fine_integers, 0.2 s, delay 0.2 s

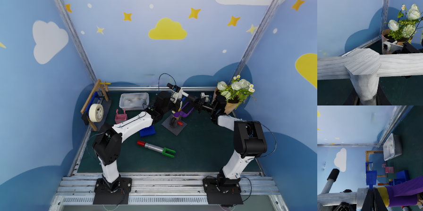R 451 -158 226, 52 85 -7, -4 -5 -100, 0. L 414 -73 285, 72 -64 -26, -67 -75 1, 24. Camera -142 54 870, 65 0 -76, 0 -100 0
45072,-15822,22578,-15910,4540,-4170,0,41414,-7332,28464,20560,-7783,15692,2407

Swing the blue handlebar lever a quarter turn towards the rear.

45074,-15822,22613,-15900,4513,-4197,0,41381,-7230,31766,20650,-7837,15648,0
